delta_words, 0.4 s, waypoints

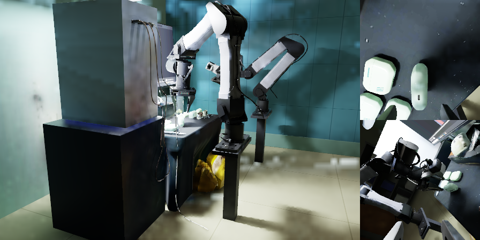R 172 74 1387, -69 1 -72, -34 87 34, 44. L 7 199 1152, -6 100 7, 99 5 11, 49. Camera 270, 0 21 98, 100 0 0

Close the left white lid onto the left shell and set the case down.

R right 0 open 1 L up 31 near 5 tipaway 5 ccw 1 tipleft 3 open 1
